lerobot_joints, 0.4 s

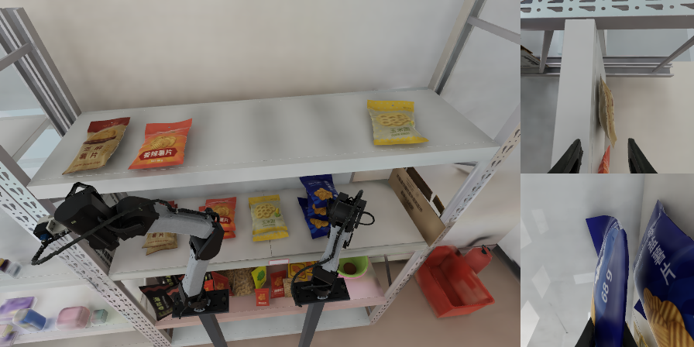R joints -35 107 21 76 -41 87, 368 -350 108, 98 12 -13, -14 6 -99, 20. L joints 115 68 112 -56 79 -80, 86 441 571, 82 57 -4, 2 4 100, 45. Camera -421 8 1068, 72 -4 -69, -9 -100 -3
{"right_j1.pos": -34.8, "right_j2.pos": 107.3, "right_j3.pos": 20.9, "right_j4.pos": 76.2, "right_j5.pos": -41.0, "right_j6.pos": 87.4, "right_grip.pos": 22, "left_j1.pos": 114.5, "left_j2.pos": 68.0, "left_j3.pos": 112.5, "left_j4.pos": -56.1, "left_j5.pos": 79.3, "left_j6.pos": -79.6, "left_grip.pos": 48}

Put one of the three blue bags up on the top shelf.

{"right_j1.pos": -36.4, "right_j2.pos": 102.9, "right_j3.pos": 18.3, "right_j4.pos": 83.7, "right_j5.pos": -44.0, "right_j6.pos": 91.3, "right_grip.pos": 20, "left_j1.pos": 114.5, "left_j2.pos": 68.0, "left_j3.pos": 112.5, "left_j4.pos": -56.1, "left_j5.pos": 79.3, "left_j6.pos": -79.6, "left_grip.pos": 48}
